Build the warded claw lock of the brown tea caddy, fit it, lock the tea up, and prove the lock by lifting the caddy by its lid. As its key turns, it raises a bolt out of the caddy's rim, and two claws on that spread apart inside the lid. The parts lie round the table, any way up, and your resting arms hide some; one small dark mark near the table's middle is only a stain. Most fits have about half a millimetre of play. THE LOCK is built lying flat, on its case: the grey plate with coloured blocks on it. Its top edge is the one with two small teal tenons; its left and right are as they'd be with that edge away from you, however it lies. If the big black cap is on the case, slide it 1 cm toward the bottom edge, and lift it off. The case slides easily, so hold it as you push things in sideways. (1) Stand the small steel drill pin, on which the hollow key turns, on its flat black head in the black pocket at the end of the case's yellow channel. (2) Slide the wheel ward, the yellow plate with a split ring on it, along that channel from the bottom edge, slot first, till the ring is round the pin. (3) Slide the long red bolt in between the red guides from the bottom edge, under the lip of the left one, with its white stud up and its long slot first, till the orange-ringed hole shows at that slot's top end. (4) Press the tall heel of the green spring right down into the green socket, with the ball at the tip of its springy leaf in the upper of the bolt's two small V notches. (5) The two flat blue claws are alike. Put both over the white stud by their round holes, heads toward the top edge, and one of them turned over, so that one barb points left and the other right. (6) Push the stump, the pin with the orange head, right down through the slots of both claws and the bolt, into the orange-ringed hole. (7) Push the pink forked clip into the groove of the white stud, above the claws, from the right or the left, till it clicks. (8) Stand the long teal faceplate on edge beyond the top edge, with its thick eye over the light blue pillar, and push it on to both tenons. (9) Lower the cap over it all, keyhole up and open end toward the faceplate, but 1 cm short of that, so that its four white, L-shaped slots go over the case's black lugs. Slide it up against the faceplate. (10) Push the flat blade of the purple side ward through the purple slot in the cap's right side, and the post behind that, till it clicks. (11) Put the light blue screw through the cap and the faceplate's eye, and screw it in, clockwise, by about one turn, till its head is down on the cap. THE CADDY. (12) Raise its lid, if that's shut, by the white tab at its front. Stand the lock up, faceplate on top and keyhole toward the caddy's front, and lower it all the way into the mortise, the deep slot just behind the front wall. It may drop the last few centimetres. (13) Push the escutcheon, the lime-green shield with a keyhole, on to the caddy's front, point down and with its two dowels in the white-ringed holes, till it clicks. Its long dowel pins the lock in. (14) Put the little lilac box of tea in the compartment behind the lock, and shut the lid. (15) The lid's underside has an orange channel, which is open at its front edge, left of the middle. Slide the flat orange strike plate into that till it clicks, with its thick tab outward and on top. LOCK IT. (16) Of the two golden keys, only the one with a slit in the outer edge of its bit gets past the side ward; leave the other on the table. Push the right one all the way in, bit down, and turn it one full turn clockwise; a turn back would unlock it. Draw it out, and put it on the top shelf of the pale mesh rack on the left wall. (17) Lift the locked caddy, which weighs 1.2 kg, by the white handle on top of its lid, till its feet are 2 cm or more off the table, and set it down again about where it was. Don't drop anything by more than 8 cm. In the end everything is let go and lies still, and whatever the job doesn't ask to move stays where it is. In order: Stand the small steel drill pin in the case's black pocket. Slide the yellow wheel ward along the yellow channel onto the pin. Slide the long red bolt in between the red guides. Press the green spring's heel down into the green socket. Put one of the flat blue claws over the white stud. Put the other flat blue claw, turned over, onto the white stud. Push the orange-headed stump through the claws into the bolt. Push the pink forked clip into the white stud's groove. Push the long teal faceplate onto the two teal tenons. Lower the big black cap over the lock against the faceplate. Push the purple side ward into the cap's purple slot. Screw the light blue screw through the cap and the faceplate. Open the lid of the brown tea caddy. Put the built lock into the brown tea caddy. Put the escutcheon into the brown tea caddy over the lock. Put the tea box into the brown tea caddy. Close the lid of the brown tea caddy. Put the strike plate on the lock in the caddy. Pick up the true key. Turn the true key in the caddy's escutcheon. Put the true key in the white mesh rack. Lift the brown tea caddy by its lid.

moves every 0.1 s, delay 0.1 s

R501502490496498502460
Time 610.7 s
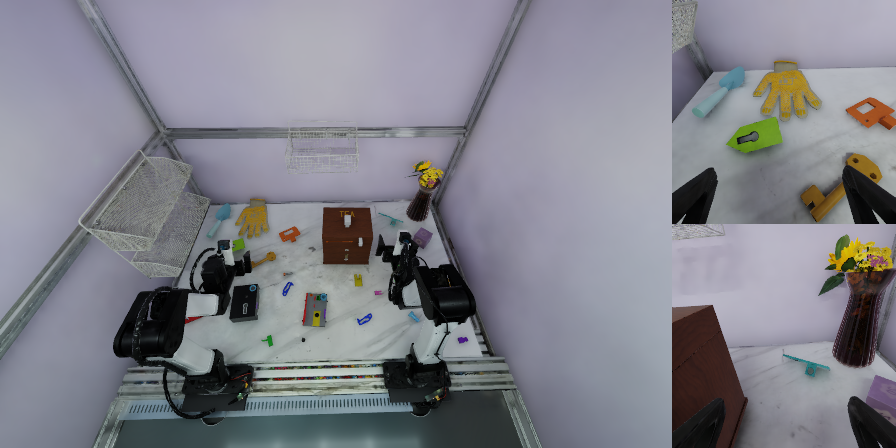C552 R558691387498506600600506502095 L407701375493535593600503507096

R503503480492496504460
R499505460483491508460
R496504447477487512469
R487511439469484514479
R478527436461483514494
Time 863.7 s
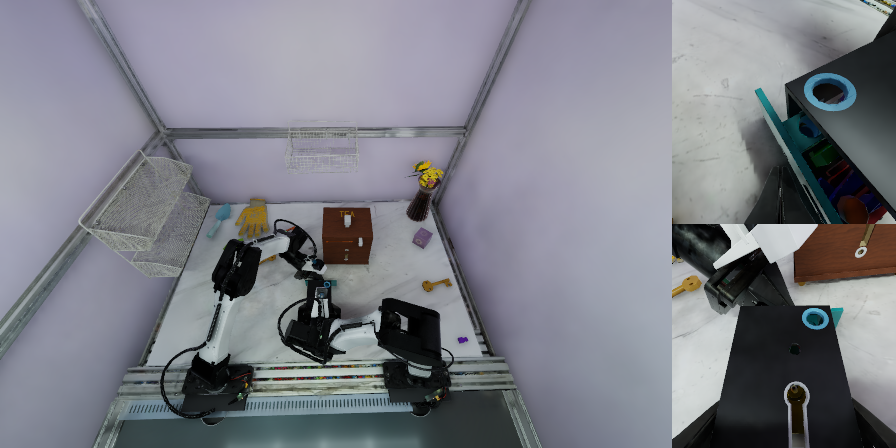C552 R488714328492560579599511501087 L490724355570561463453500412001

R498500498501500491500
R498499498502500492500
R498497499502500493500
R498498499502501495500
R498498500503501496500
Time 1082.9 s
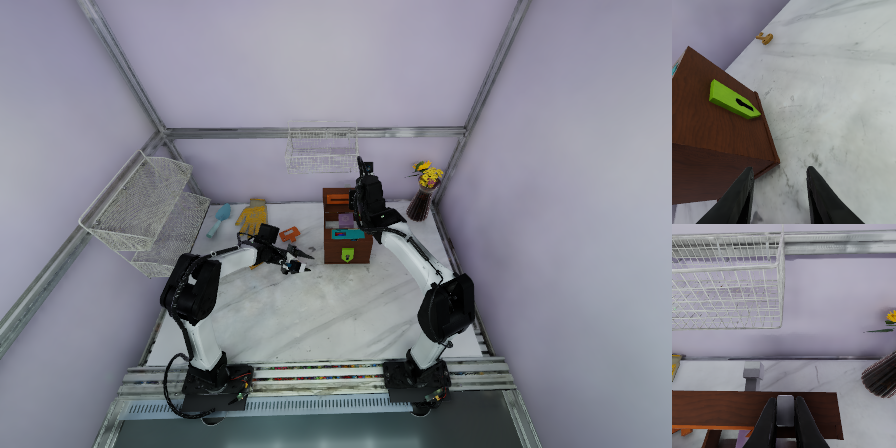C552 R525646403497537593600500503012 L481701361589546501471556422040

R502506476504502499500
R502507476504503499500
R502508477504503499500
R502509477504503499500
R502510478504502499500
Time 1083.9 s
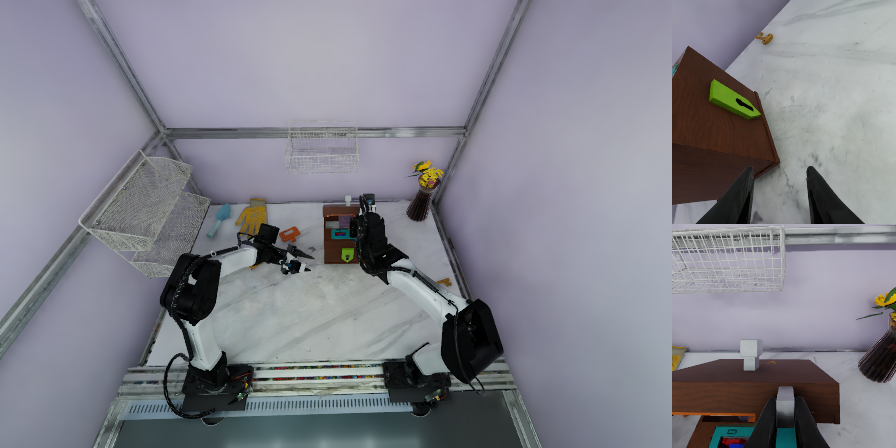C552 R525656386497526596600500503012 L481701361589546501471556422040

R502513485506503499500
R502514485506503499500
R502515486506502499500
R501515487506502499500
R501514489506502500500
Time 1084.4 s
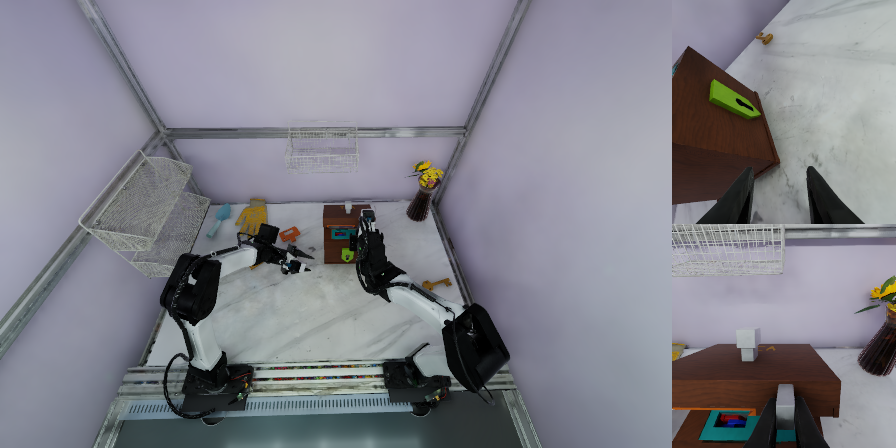C552 R525664379497520598600500503012 L481701361589546501471556422040

R501515490506502500500
R501514492507502500500
R501513494508503500500
R501512495508503500500
R501511496508503500500
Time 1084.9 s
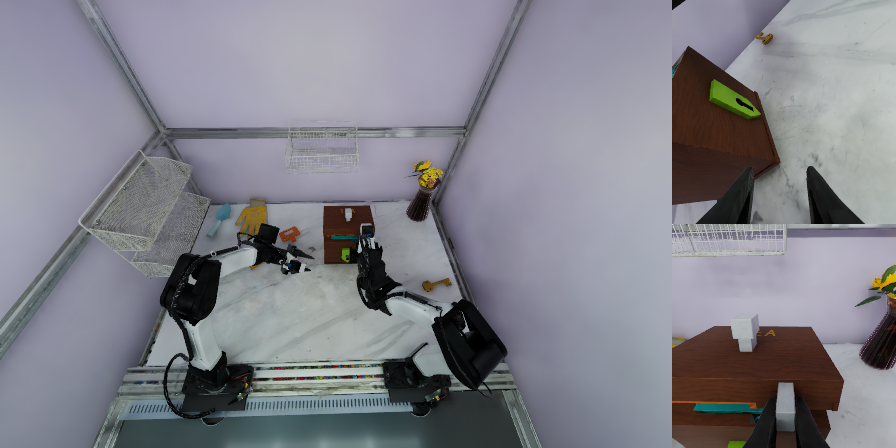C552 R526673375497515599600499503012 L481701361589546501471556422040

R501507497506503501500
R501504498506503501500
R501502499505503501500
R501502499505503500500
R501501499504503500500
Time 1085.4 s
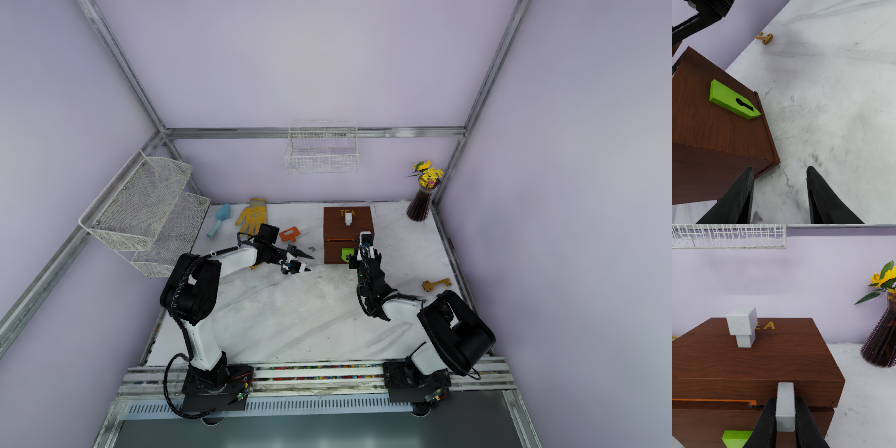C552 R526679373497511599600499503012 L481701361589546501471556422040

R501501499504503500500
R501502499504502500500
R501502499504502500500
R501501499503502500500
R501501499502502500500
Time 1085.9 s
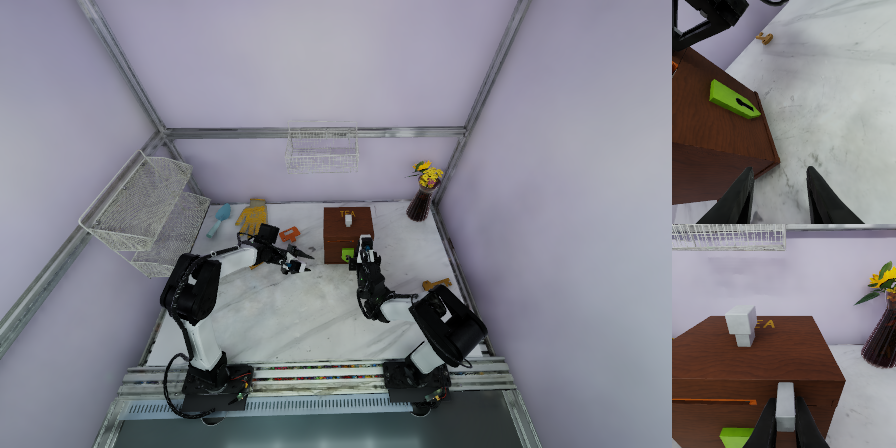C552 R526681373497507600600500503012 L481701361589546501471556422040

hold
hold
hold
hold
hold
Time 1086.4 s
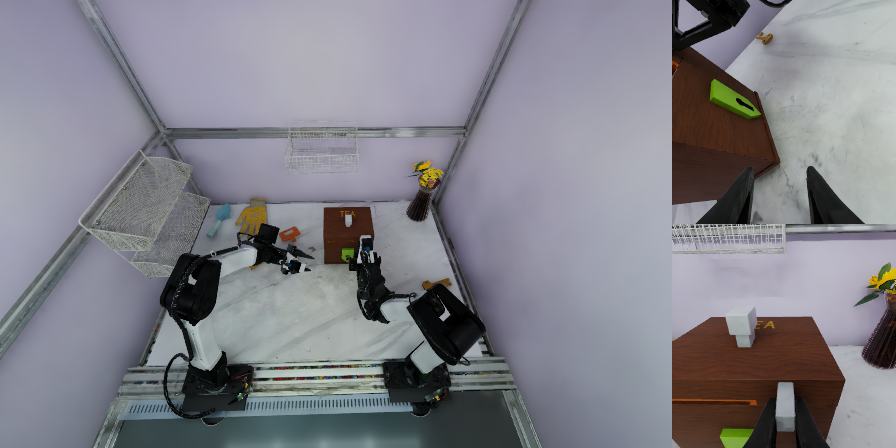C552 R526681373497506600600500503012 L481701361589546501471556422040

hold
hold
hold
hold
hold
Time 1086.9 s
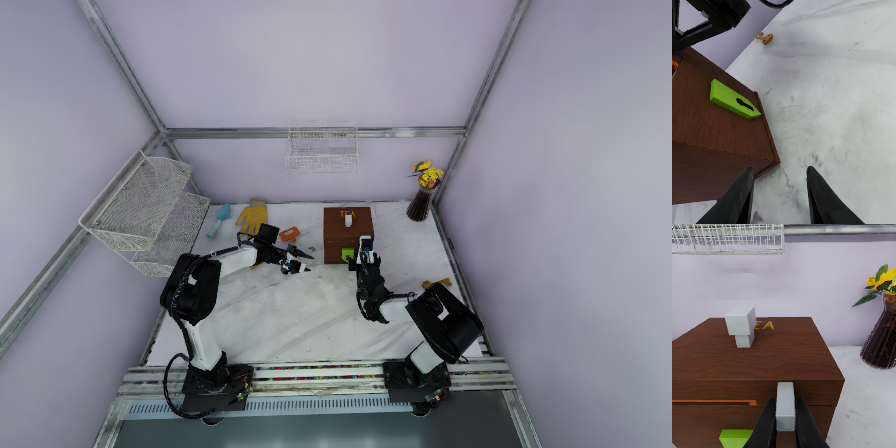C552 R526681373498506600600500502012 L481701361589546501471556422040

R501501501500501500516
R501501501500501500516
R500501500500500500510
R497498500
R496497500
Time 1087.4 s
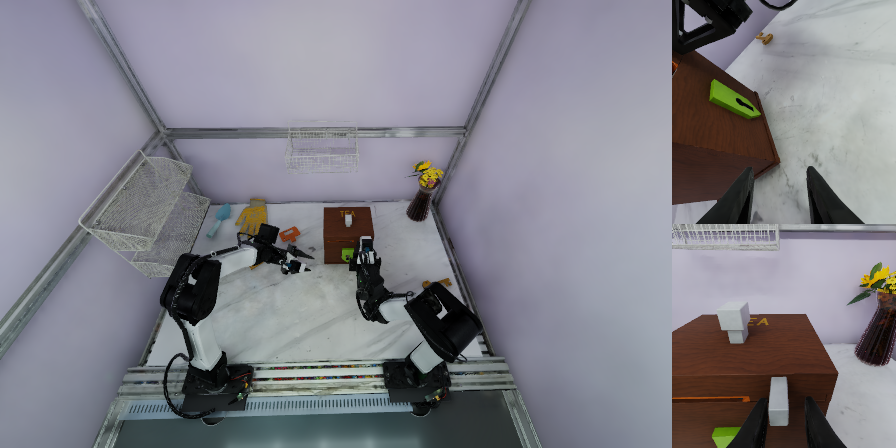C552 R527682373501507600600499499027 L481701361589546501471556422040

R496496500
R496496500
R496496500
R497497500
R497497500
R498497500
R498497501
R499497501
R500497501
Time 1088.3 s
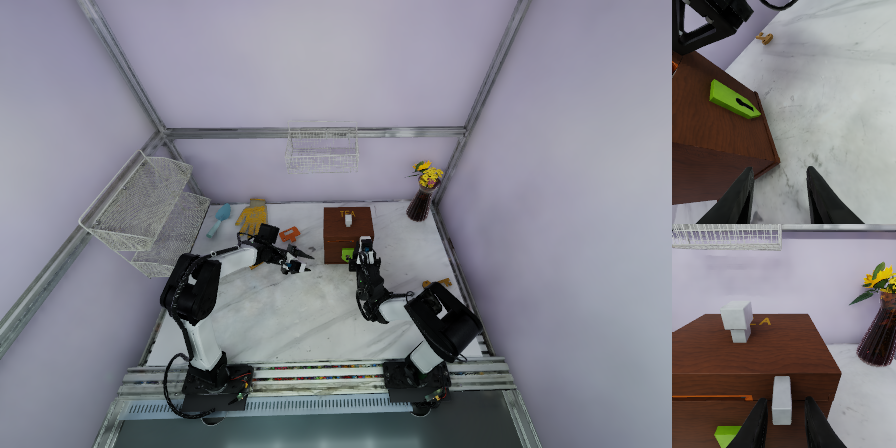C552 R526682373500507600600499500027 L481701361589546501471556422040

R500497501
R500497501
R500497501
R500497501
R500497501
R500497500
R500497501
R500497501
R500498500
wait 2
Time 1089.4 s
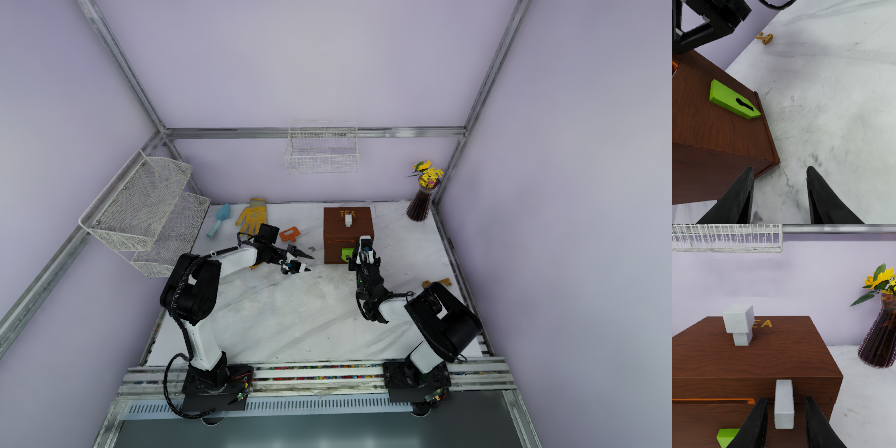C552 R526681373499506600600499501027 L481701361589546501471556422040

hold
L494501503496497502500
L488502506493493504500
L475503513485485510500
L465504519479477514500
L461503523476472517500
L461504522474469518500
L463504521474466517500
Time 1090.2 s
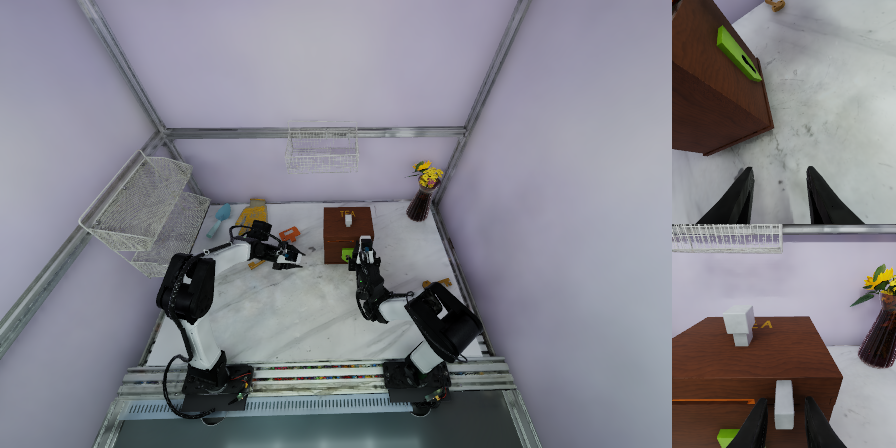C552 R526681373499506600600499501027 L470704367580559509486533407040

L464505521475464517500
R501501496 L466505521477461516500
R501501493 L467504523479460516500
R501496481 L470502524481458514500
R502493471 L472501526483457513500
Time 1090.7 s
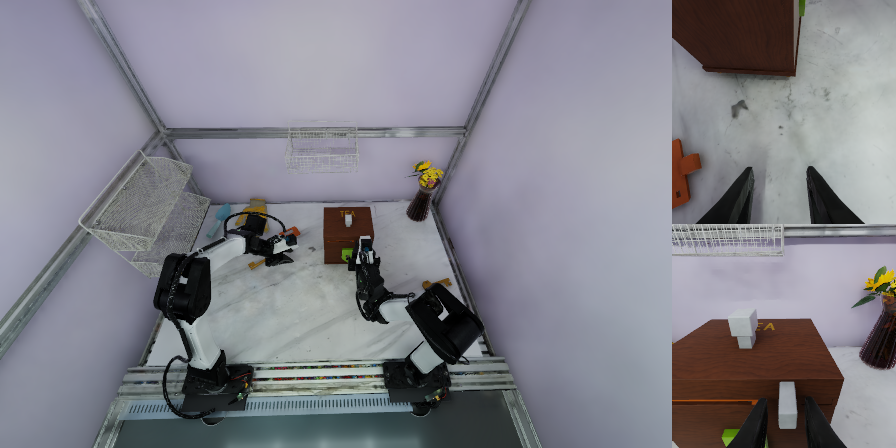C552 R525679371498504600600500502027 L459707375560577520525505403040

R507490462495499502500 L474502526486455512500
R512492460491497504500 L476504527487454512500
R520512465482493510500 L479506527490452511500
R522535471474489514500 L483507528492452510500
R518557475466485517512 L486512527494451508500
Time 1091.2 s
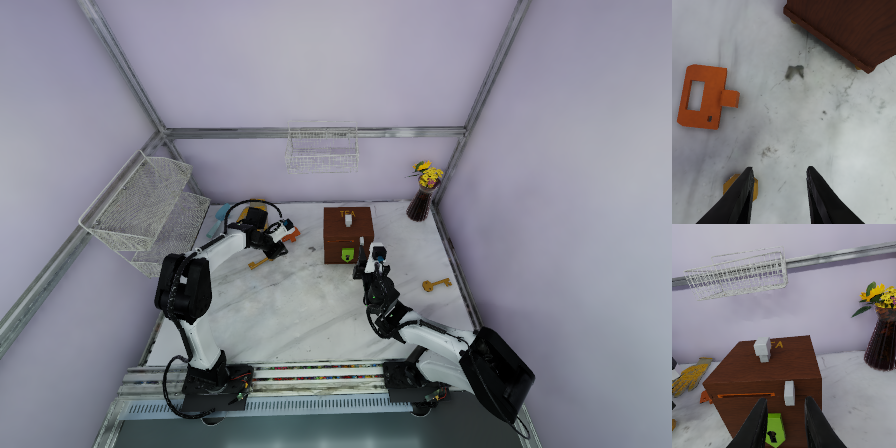C552 R528666357490501600598515509027 L452706383538587532567498426040

R514566476462483519512 L486514528496450508500
R508566474460483522507 L488513529499450507500
R505563472459484525500 L491510531503450506500
R503560471459485528500 L494508531506450505500
R502554470460486530500 L495508530509449504500
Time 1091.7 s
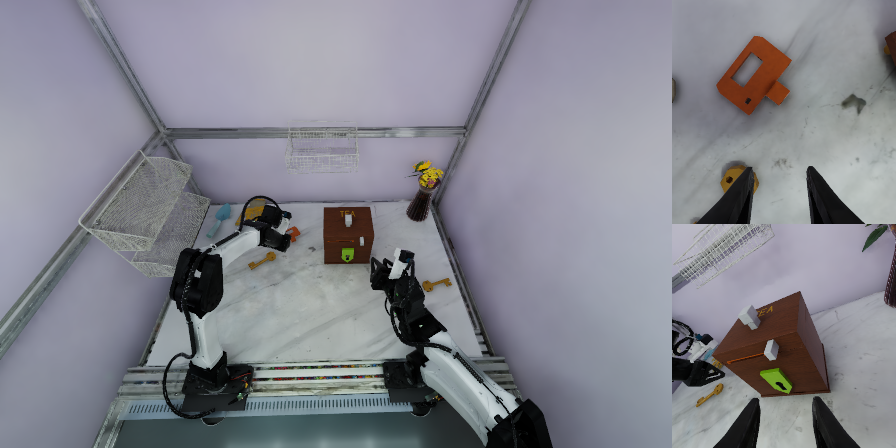C552 R538676350473525593588546513039 L451710392511590541596501472040

R499545470463488531500 L497507529512450503500
R496538470466489531500 L498507528514450503500
R492529474472490526500 L500506526516453502500
R492522479478492521500 L503506525517455502500
R491515485485493513500 L500505518515464503500
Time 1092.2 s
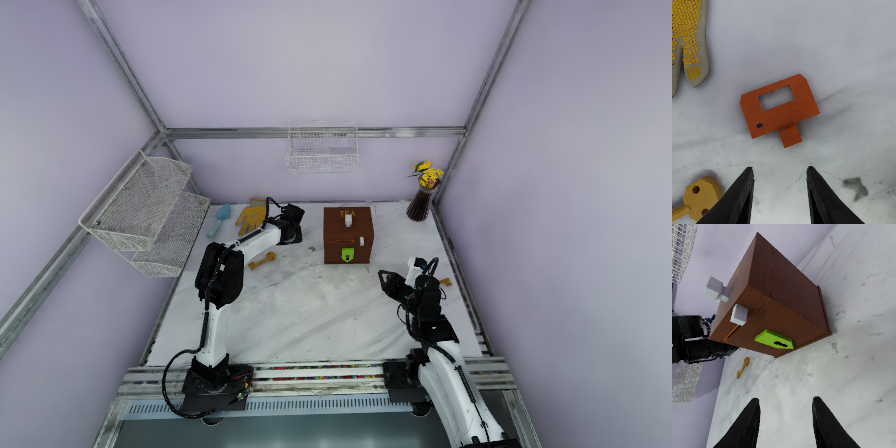C552 R543686343455542579566575498039 L455712402485585551597501526040

R492512489490495508500 L497504513512471504500
R494510493492496505500 L491503506508481505500
R498509495494498503500 L489502504505487505500
R499509496494499502500 L489503502503492505500
R500509497494500501500 L492503502502495505500
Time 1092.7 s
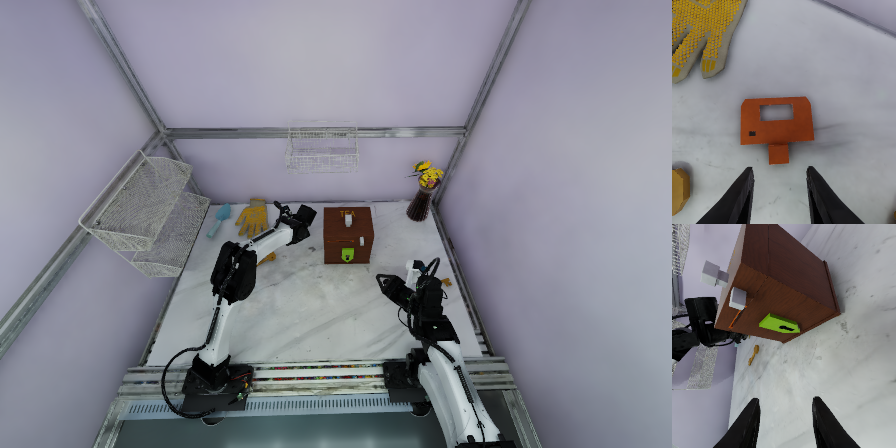C552 R540687341447543573560580496039 L456712405472580554587497550040

R500508498495500501500 L493503502502496505500
R501505499497500500500 L494504502502497505500
L495503502501498505500
L497503502501499503500
L499501501
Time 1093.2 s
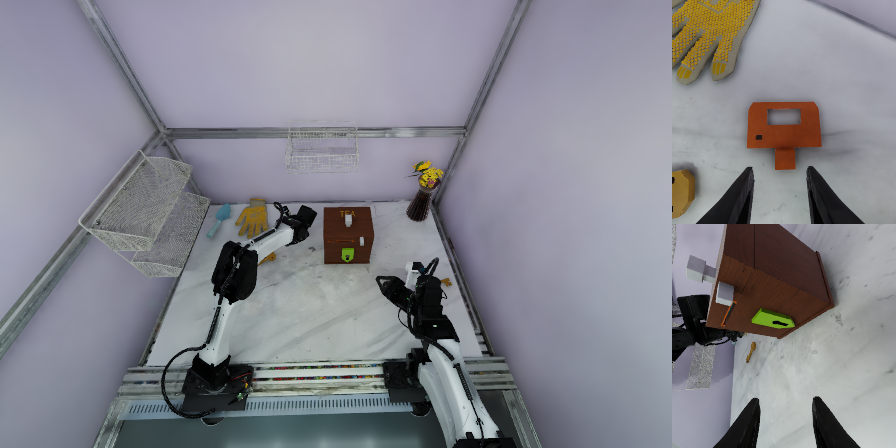C552 R540690340446546571559580492039 L454713406468578554585499553040

hold
hold
hold
hold
hold
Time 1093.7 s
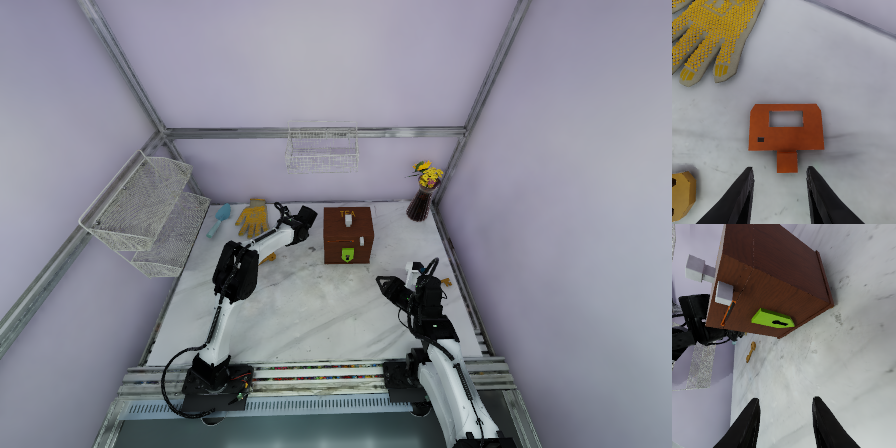C552 R540690340446546571559580492039 L454713406467577554585500553040

hold
hold
hold
hold
hold
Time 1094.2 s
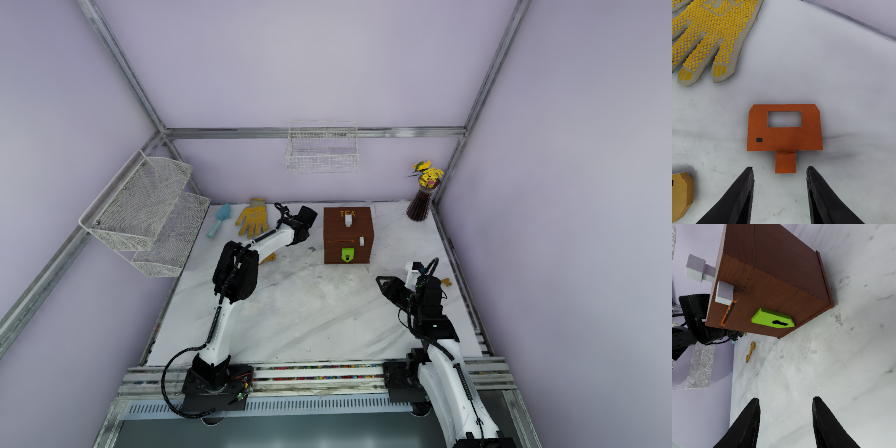C552 R540690340446546571559580492039 L454713406467577554585499553040

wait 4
L500503501
L501507502
L501514503
L501519504
L501520503
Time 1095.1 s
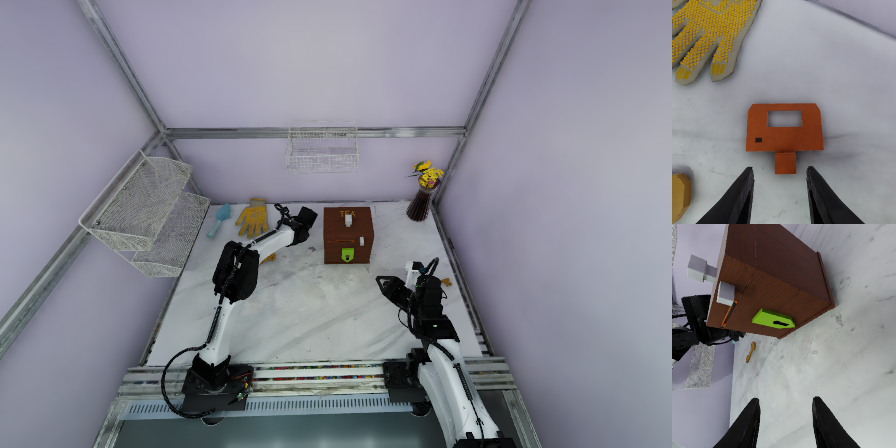C552 R540689340446546571559580493039 L454714406467577555585498553040

L500523503
L499525503
L499525502497500501500
L499525502497500502500
L498523502497500501500
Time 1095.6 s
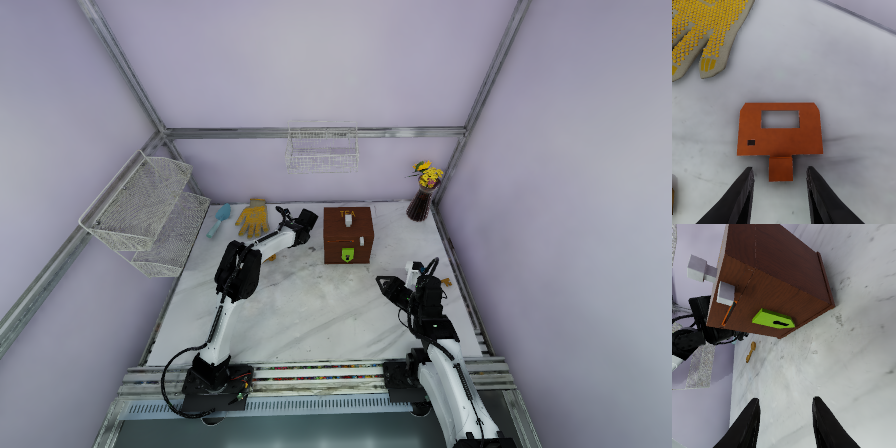C552 R540689340446546571559580493039 L455718407467577555585498553040

L498520502
L499517503
L499516502
L499517501
L498516500
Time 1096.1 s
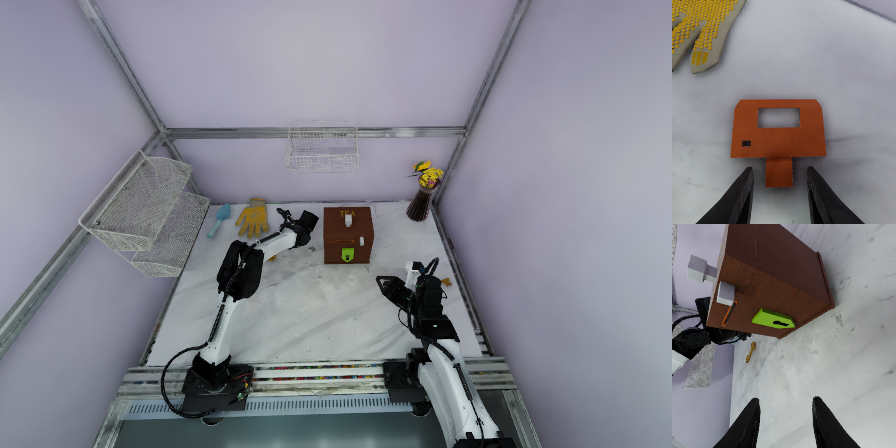C552 R540689340446546571559580492039 L455721408467576556585498553040

L498515499498500501494
L498515499498500501494
L498515499497501501488
L498514500497500501488
L498512499498500501488
